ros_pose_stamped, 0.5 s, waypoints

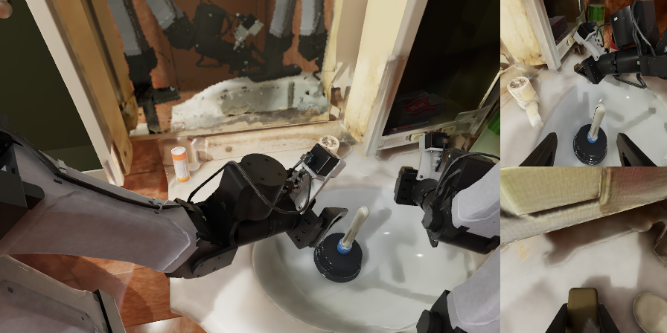R 362 -316 19, 86 -8 -51, -10 -100 0, 25. L 217 -98 128, 48 -81 -33, -86 -51 1, 59. Camera -84 22 543, 67 2 -74, 2 -100 0
right_pose: {position: {x: 0.3622, y: -0.3157, z: 0.0190}, orientation: {x: 0.868, y: -0.043, z: 0.495, w: 0.024}}
right_gripper: {position: 0.0255}
left_pose: {position: {x: 0.2169, y: -0.0980, z: 0.1281}, orientation: {x: 0.710, y: -0.400, z: 0.503, w: 0.288}}
left_gripper: {position: 0.0588}

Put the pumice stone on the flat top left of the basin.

right_pose: {position: {x: 0.3620, y: -0.3159, z: 0.0184}, orientation: {x: 0.867, y: -0.042, z: 0.495, w: 0.024}}
right_gripper: {position: 0.0195}
left_pose: {position: {x: 0.2155, y: -0.0380, z: 0.1681}, orientation: {x: 0.737, y: -0.403, z: 0.474, w: 0.264}}
left_gripper: {position: 0.0598}
